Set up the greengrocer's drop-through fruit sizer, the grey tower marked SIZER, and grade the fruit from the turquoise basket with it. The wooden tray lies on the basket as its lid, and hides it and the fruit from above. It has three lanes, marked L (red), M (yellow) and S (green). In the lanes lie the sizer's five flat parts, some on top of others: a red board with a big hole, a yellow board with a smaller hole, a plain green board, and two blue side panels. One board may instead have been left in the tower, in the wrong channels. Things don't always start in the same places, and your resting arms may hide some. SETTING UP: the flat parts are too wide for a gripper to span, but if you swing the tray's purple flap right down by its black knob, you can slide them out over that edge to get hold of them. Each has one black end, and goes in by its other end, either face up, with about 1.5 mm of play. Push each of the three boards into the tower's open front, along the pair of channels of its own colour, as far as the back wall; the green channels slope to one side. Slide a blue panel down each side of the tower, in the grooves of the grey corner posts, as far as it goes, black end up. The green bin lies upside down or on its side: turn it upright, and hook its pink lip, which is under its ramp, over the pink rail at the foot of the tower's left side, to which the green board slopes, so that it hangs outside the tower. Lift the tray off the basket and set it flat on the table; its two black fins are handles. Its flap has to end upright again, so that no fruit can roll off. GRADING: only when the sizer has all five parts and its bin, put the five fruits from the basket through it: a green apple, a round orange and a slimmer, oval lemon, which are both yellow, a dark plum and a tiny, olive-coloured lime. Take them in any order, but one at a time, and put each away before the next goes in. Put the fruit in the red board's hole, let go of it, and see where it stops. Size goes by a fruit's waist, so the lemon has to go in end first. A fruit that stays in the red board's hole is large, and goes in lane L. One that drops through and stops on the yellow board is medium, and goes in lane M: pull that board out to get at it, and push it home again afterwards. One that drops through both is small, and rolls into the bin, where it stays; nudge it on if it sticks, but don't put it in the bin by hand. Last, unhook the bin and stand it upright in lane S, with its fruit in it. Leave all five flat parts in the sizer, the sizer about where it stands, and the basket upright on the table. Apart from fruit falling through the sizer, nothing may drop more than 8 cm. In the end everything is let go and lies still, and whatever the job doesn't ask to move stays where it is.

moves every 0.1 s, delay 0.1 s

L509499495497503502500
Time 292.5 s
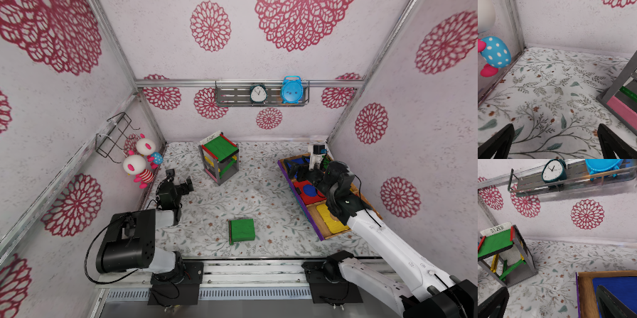C550 R561629357458520588590520538093 L430677362485534593598496517092

L517499489494506505500
L529497482491511508500
L535497476488513511500
L526503479489510509500
L525509477486510510500
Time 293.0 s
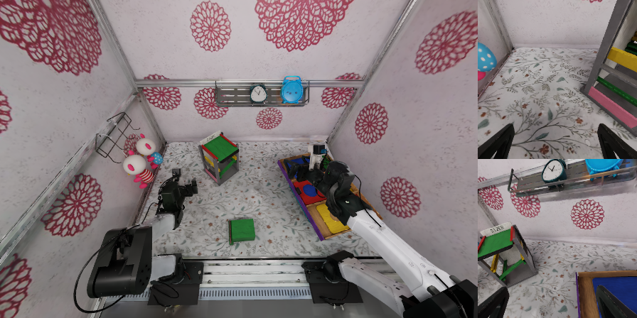C550 R561629357458520588590520538093 L439673358494538592600502506092

L526512475483511512500
L522508478486509510500
L525502479488511511500
L526499479487511512500
L521498483490509510500
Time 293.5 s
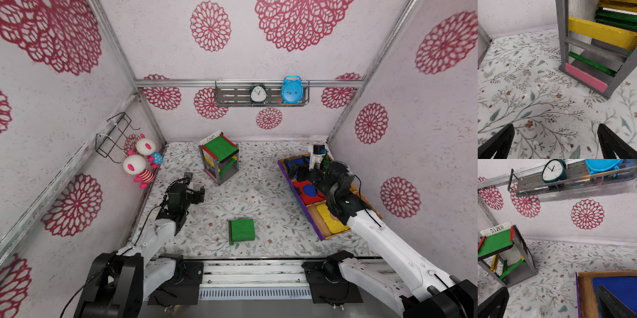C550 R561629357458520588590520538093 L450676350502553585599513490092

L524495481489510511500
L525497478488510512500
L520497482490508510500
L522496480490509511500
L522497478488510512500
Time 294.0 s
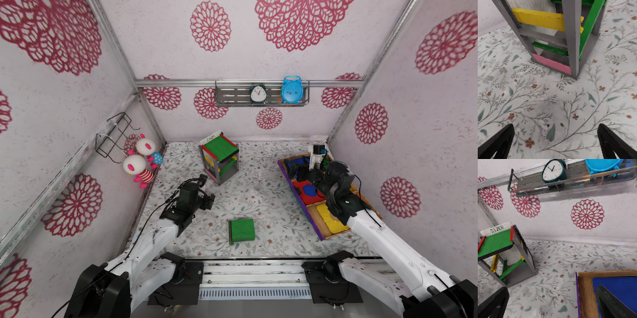C550 R561629357458520588590520538093 L463675343509563577594520472092

L520495481490509510500
L521494480490509510500
L522498477488510512500
L518499481490508511500
L520498480489509511500
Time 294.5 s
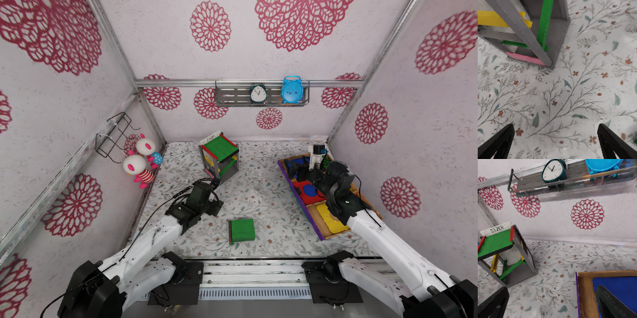C550 R561629357458520588590520538093 L473674336512574567586526456092

L521498478488509512500
L518497482490507510500
L521497480490508510500
L520498477488508511500
L516498481490506509500
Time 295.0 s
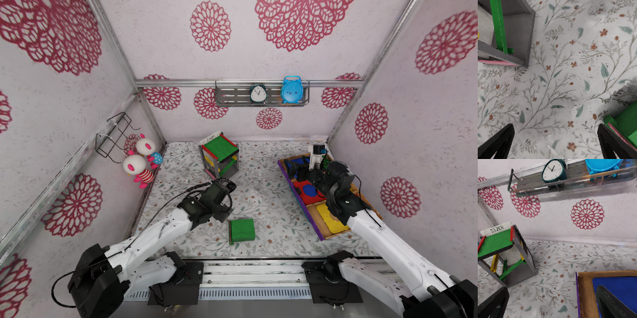C550 R561629357458520588590520538093 L484673329512583554574529440092

L520497479489508510500
L521498476488509511500
L516497481490507509500
L518498480489508510500
L518499478487509512500
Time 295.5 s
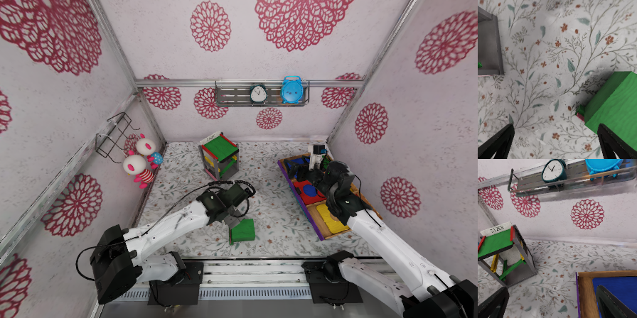C550 R561629357458520588590520538093 L497672321509591541559528425092

L525499476485512513500
L527500473483515514500
L522501473483515515500
L520501474482516516500
L518502474482517516500
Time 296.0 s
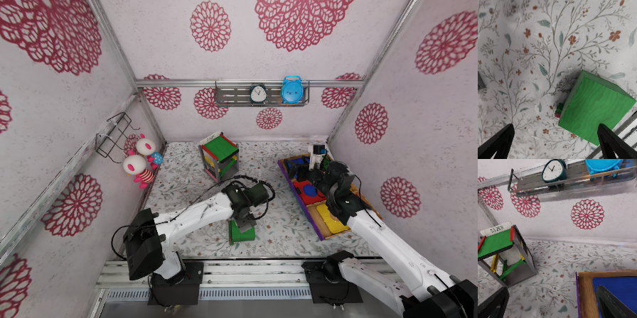C550 R561629357458520588590520538093 L510672315502597525543522412092

L516502475481518516500
L513502475482518516500
L510501476483517516500
L504500478485513514500
L497504481488510512500
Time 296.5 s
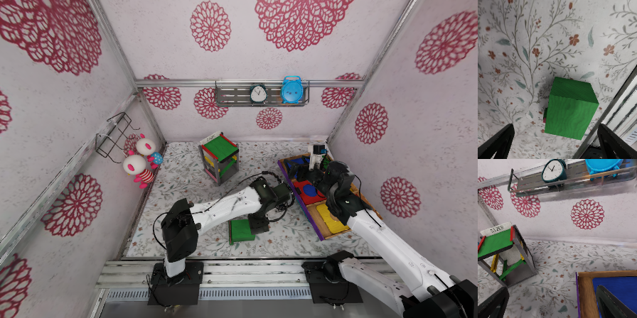C550 R561629357458520588590520538093 L522673309491599509521511403092

L491508485490507510500
L490510487492506509500
L493510490493505507500
L494510490494504506500
L495510490494504506500
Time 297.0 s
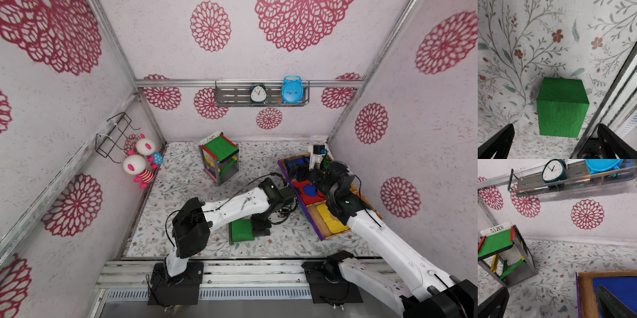C550 R561629357458520588590520538093 L522676307486599503514505401092

L495510491494504506500
L495510491495503506500
L495507492495503505500
L495504493496502504500
L494503494496502504500
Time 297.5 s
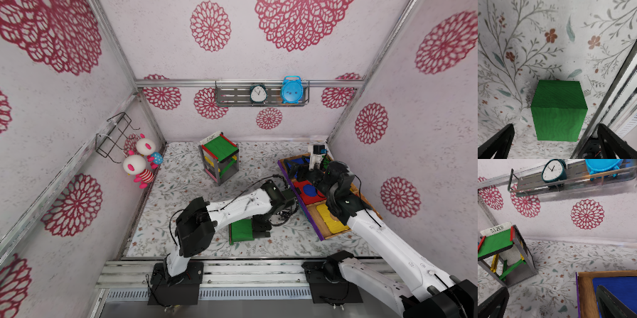C550 R561629357458520588590520538093 L523678306483599501511502401092

L494503494497501504500
L494503494497501504500
L494503494497501504500
L494503494497501504500
L494502495497501504500
L495500497498501503500
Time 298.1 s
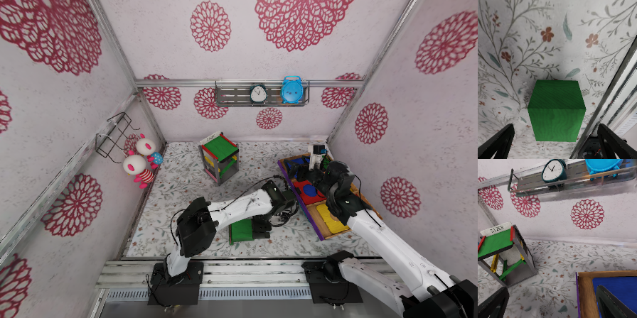C550 R561629357458520588590520538093 L523679305482598499510501401092

L497499498
hold
hold
L502498501
L502499501
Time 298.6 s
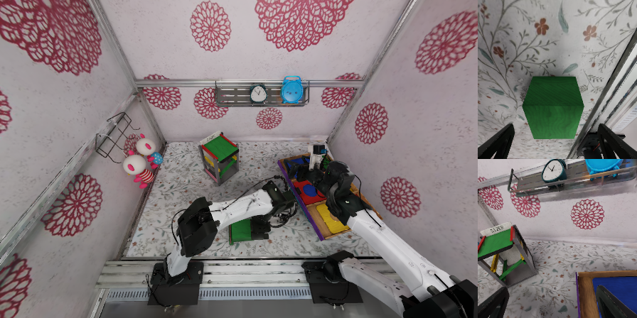C550 R561629357458520588590520538093 L521679304479598497509499400092

L502499501
L502499501
L502499501
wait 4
L500503501
L500506502
L500509503501500499500
L500511504
L499510503
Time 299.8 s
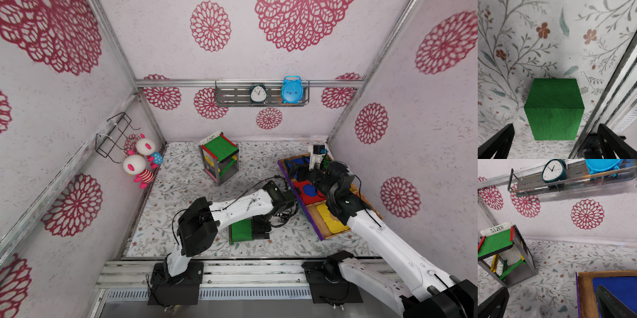C550 R561629357458520588590520538093 L522680304480598498509500400092

L498510503
L498511502
L496513501
L496514501
L496514501
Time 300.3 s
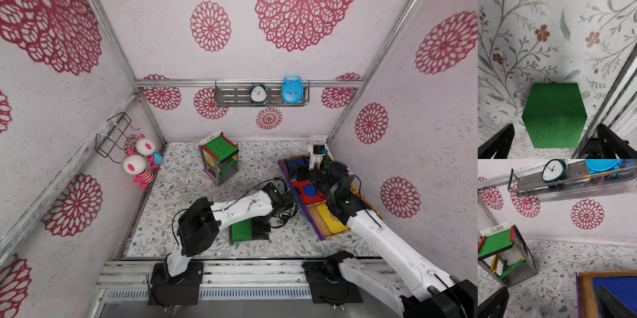C550 R561629357458520588590520538093 L522683304480598498509500400092

L497511502
L497511502
L497511502
L495513502
L495513502
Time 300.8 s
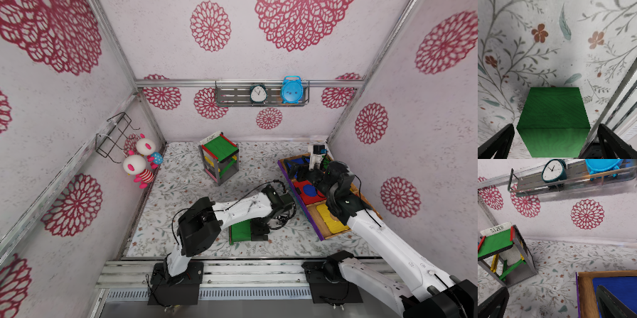C550 R561629357458520588590520538093 L521686304480598498508500400092

L495513502
L496511502
L497508502
L497505503
L497504502
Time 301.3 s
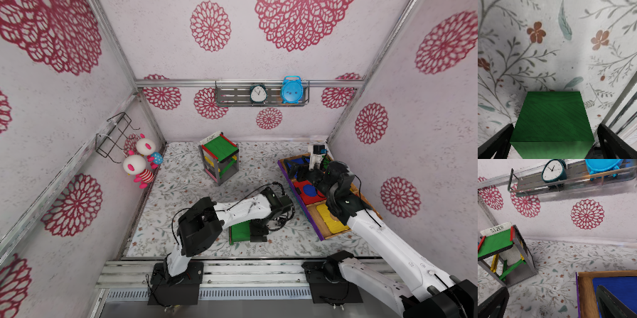C550 R561629357458520588590520538093 L521689304480598498508500400092

L496504502
L495504502
L496503502
L497501502
L499500503
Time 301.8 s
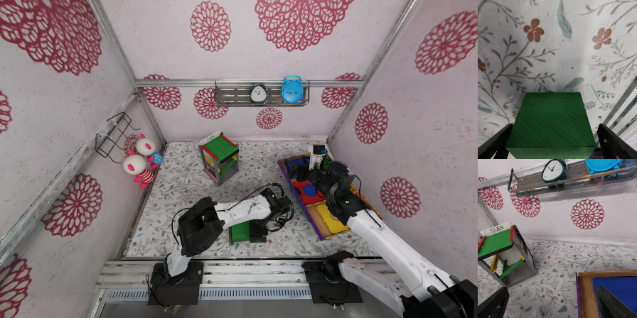C550 R561629357458520588590520538093 L520690304480598498508500400092

L499499502
hold
hold
hold
L500499500500500499467
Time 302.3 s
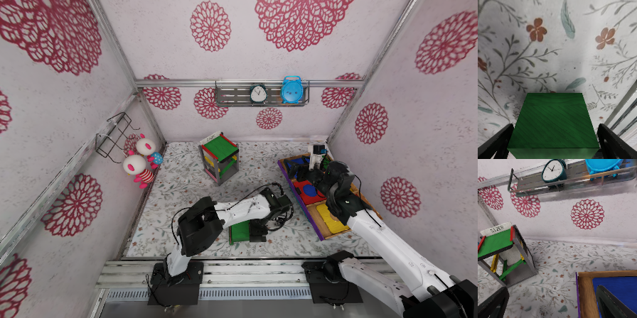C550 R561629357458520588590520538093 L520690304480598498509500400092

L500499500500500499467
L500498500500500499483
L500498500500500500483
L500498500500500500483
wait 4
L500487500
L500475500
L494468506501497497490
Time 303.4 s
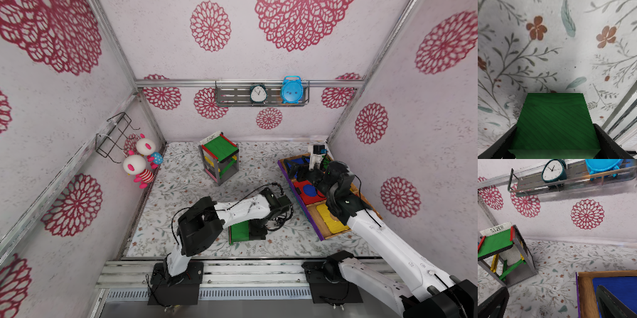C550 R561629357458520588590520538093 L520690304480598498509500400077

L489465511502494493490
L478469519503489490490
L471476522503486488490
L478488516501489490490
L483491518502489488490
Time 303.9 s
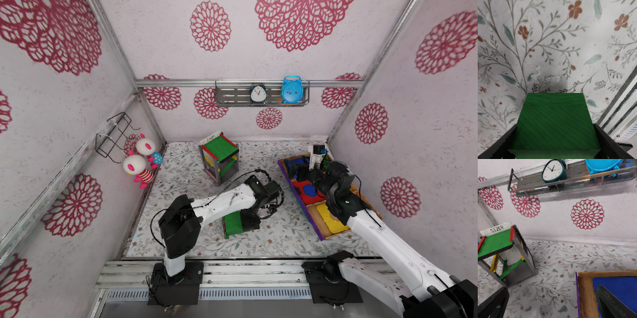C550 R561629357458520588590520538093 L512679311489599499521502402077

L486492521503489486490
L489492518503490487490
L486488522505489486490
L486487524506489485490
L489489520505490486490
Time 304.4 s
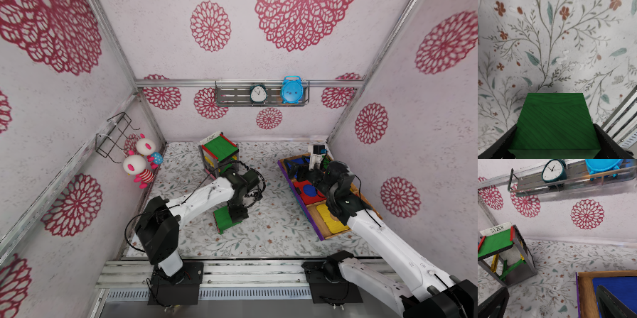C550 R561629357458520588590520538093 L502676318499600501536501407077

L487487524506489486490
L488486526508489485490
L490489522507491487490
L488487525508490486490
L488485527509489485490
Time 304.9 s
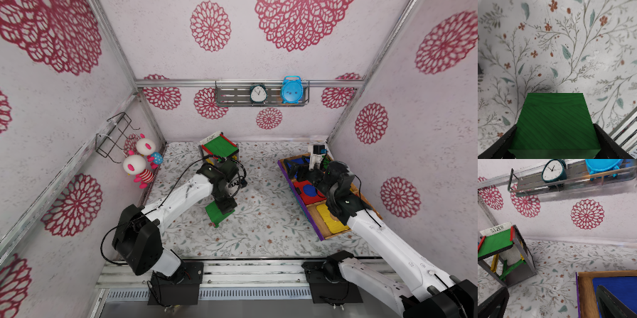C550 R561629357458520588590520538093 L491672327513599509554501416077

L490487524508491487490
L488485527510490487490
L488484530512489486490
L491486527511491487490
L488483530513490487490
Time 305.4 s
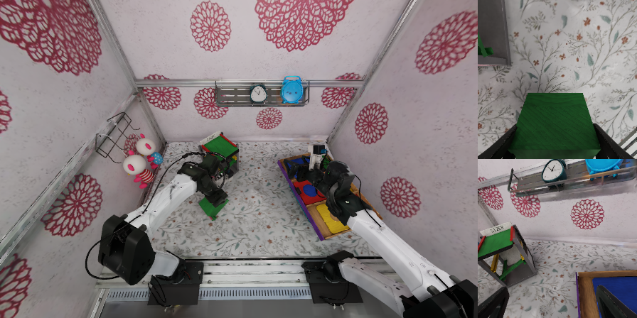C550 R561629357458520588590520538093 L481669335522595521568500427077

L488481533514489487490
L490484529513490489490
L488482532514489488490
L487480534516488487490
L489481531514489488490
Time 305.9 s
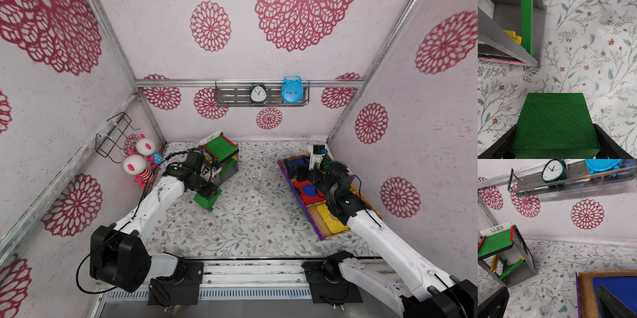C550 R561629357458520588590520538093 L472665343526590534578501438077

L487480534516488489490
L485480537518487488490
L488482533516489489490
L485481536518488490490
L483479540521487490490
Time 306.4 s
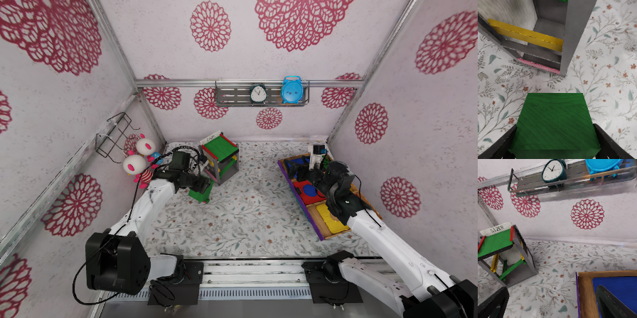C550 R561629357458520588590520538093 L462664351526583549588501453077

L487481535519489491490
L483480538520487492490
L481477542523486492490
L484477538520489493490
L480480540521487493490
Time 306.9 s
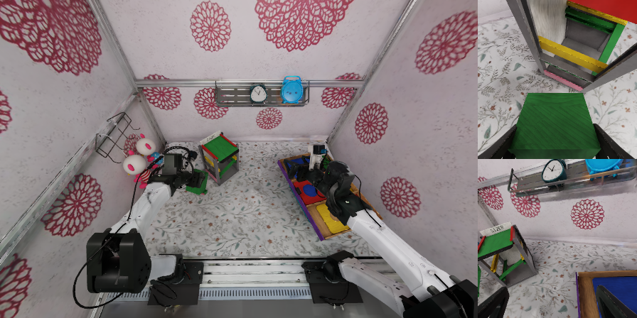C550 R561629357458520588590520538093 L454663360521574564595501468077

L477481544523485494490
L481486538520487495490
L477489540520486496490
L474487543523485497490
L477486539521487497490
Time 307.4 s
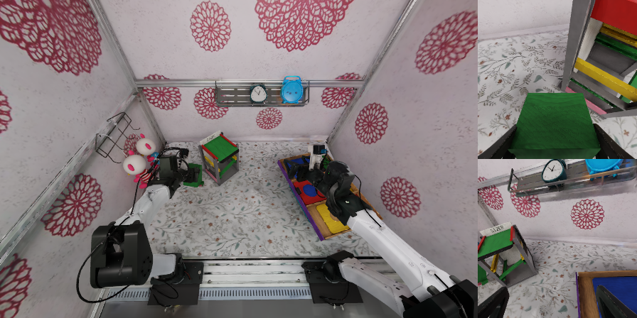C550 R561629357458520588590520538093 L445664369513563577599500483077

L475490539522486498490
L475489539524485498490
L476489537523486498490
L479492532521488498490
L484490528520491499490
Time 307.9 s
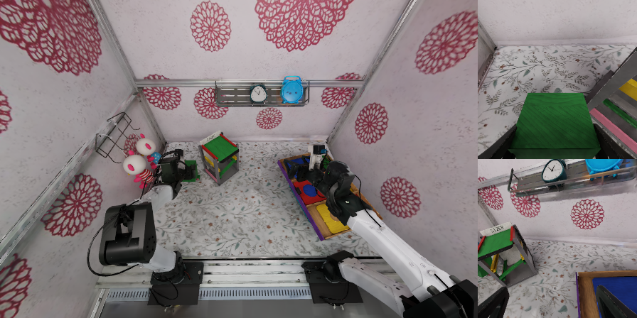C550 R561629357458520588590520538093 L436670378500553585600501500077

L488490525519493500490
L491491521517494500490
L492489519515495499490
L493490516514495499490
L494492514512496499490
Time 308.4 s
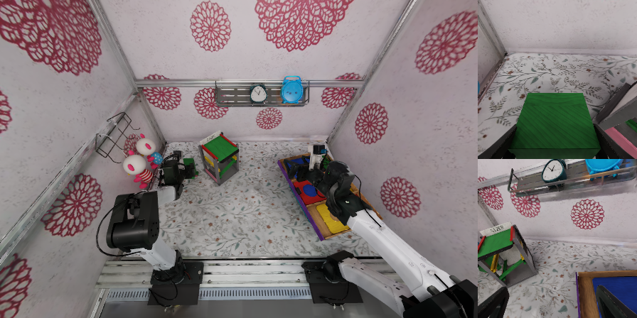C550 R561629357458520588590520538093 L432673383494544590600501507077

L494494512511496499490
L495497511510497499490
L495499510509496499490
L496499509507497499490
L497498507506498499490
